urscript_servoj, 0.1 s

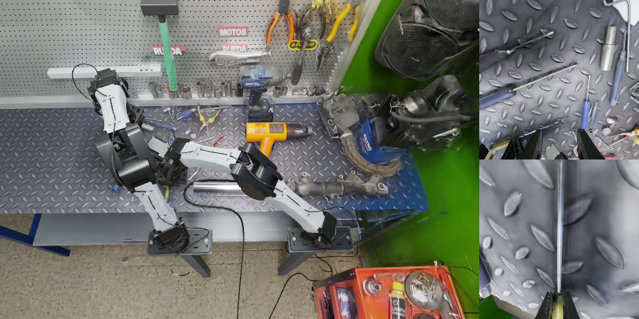R joints 65 144 122 -51 -11 66, 204 285 21, -6 35 -94, -1 -94 -35, 12. L joints 24 108 96 -71 0 -43, 349 385 147, 10 5 -99, 92 -39 8, 34. Camera -196 45 949, 47 -2 -88, -2 -100 1
servoj([1.1341, 2.5160, 2.1251, -0.8841, -0.1983, 1.1595]) # right
rq_move(222) # right
servoj([0.4169, 1.8881, 1.6761, -1.2439, 0.0010, -0.7576]) # left
rq_move(162) # left

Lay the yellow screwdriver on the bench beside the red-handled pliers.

servoj([1.1327, 2.5124, 2.1258, -0.8856, -0.1975, 1.1582]) # right
rq_move(255) # right
rq_move(161) # left
